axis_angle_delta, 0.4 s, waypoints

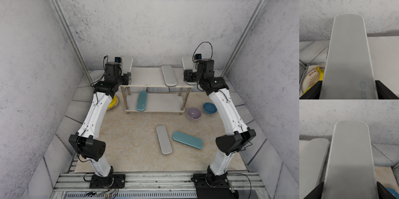R 502 -195 434, 91 5 -42, 6 -100 2, 75. L 489 219 421, 90 -9 -42, -9 -100 2, 75. Camera -126 64 900, 66 -1 -75, 0 -100 1

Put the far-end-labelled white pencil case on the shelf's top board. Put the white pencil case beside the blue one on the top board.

right position: 3.3 0.7 -3.9; rotation: -0.03 0.97 0.24 7.6; gripper: 3.4
left position: 3.4 0.6 -3.2; rotation: 0.23 0.82 0.52 7.1; gripper: 3.4
